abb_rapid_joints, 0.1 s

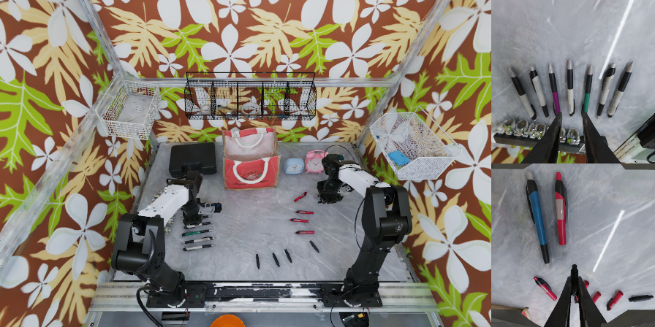R joints 3 110 79 -57 0 80, 359 -286 50, 1 -1 -100, -97 -22 -1, 9. L joints -8 92 59 -57 0 71, 262 268 64, -1 1 -100, -98 -18 1, 25. Camera -105 63 901, 62 0 -78, 0 -100 0
T_ROB_R: MoveAbsJ [3.2,110.4,78.9,-56.8,0.5,80.5], vmax, fine, tool0;
T_ROB_R: g_MoveTo 9.0;
T_ROB_L: MoveAbsJ [-8.0,91.7,58.5,-57.1,-0.3,71.2], vmax, fine, tool0;
T_ROB_L: g_MoveTo 25.2;

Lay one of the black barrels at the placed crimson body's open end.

T_ROB_R: MoveAbsJ [2.6,111.7,80.0,-58.0,-0.1,80.8], vmax, fine, tool0;
T_ROB_R: g_MoveTo 2.0;
T_ROB_L: g_MoveTo 24.7;
